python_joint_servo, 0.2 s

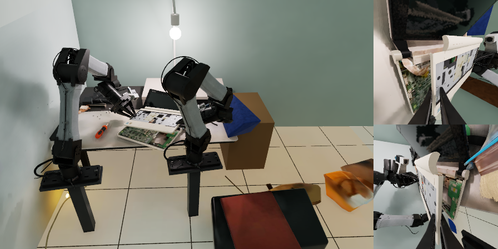R joints -53 69 26 -78 -55 -36, 146 -194 93, 48 72 -49, -28 -41 -87, 10. L joints -20 120 84 -68 47 20, 279 -2 68, -40 -64 -66, -38 -54 75, 16. Camera -758 -60 725, 81 -15 -57, -18 -98 0
right.servo_j([-0.933, 1.197, 0.456, -1.365, -0.954, -0.633])
right.gripper.move(0.010)
left.servo_j([-0.342, 2.095, 1.465, -1.183, 0.826, 0.349])
left.gripper.move(0.016)

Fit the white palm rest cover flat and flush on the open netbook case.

right.servo_j([-0.805, 1.032, 0.450, -1.216, -0.847, -0.250])
right.gripper.move(0.007)
left.servo_j([-0.353, 2.078, 1.498, -1.228, 0.783, 0.358])
left.gripper.move(0.013)
